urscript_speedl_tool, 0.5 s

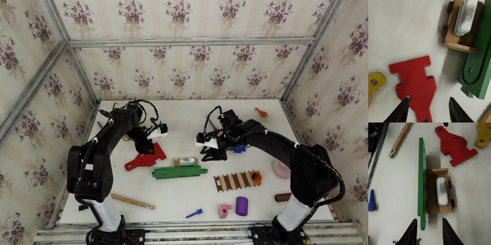R 84 738 434, -70 71 -8, -6 5 100, 32. L -146 754 486, 35 93 7, 34 -5 -94, 53. Camera 875, 0 77 64, 100 0 0

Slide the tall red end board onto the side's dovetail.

speedl(in_tool([0.053, -0.036, 0.089, 0.06, 0.01, -0.05]), a=5) # right
rq_move(166) # right
speedl(in_tool([-0.118, -0.025, -0.034, 0.08, 0.11, -0.16]), a=5) # left
rq_move(110) # left
